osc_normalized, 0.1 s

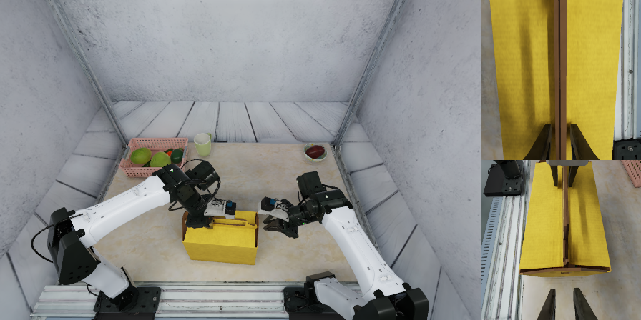R 171 -144 211, 5 74 -67, 100 -8 -1, 18. L 185 37 192, -5 -32 -95, -100 7 3, 21. Camera -145 -56 875, 66 0 -75, 0 -100 1

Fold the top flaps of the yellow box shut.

[0.000, 0.000, 0.000, 0.000, 0.000, 0.000, 0.61, 0.000, 0.000, -0.017, 0.000, 0.000, 0.000, 0.68]
